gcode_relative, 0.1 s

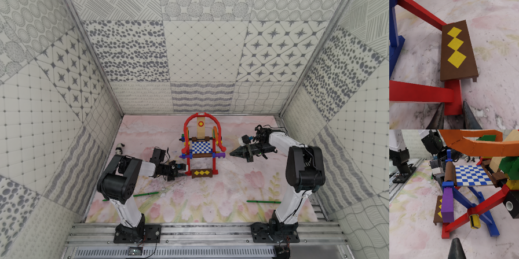R 324 -141 152, -5 95 -30, 100 5 -2, 0. L 282 106 23, 11 -83 -54, -98 1 -22, 23. Camera -118 57 881, 64 -1 -77, 0 -100 0

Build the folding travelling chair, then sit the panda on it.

T1 G91 G1 X-0.2 Y1.7 Z0.1
T2 G91 G1 X0.0 Y0.0 Z0.0 A0.0 B0.0 C0.0 S21.1
